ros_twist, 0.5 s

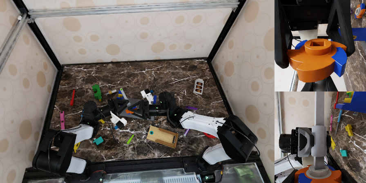R 245 46 197, 16 96 -22, 9 -24 -97, 61. L 290 74 196, 36 -93 -1, 0 1 -100, 19. Camera -113 46 927, 54 -4 -84, -7 -100 0

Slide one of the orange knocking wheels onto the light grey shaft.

right_twist: {linear: {x: 0.022, y: 0.008, z: 0.000}, angular: {x: 0.00, y: 0.00, z: 0.00}}
right_gripper: {position: 0.021}
left_twist: {linear: {x: 0.000, y: 0.000, z: 0.000}, angular: {x: 0.00, y: 0.00, z: 0.00}}
left_gripper: {position: 0.000}
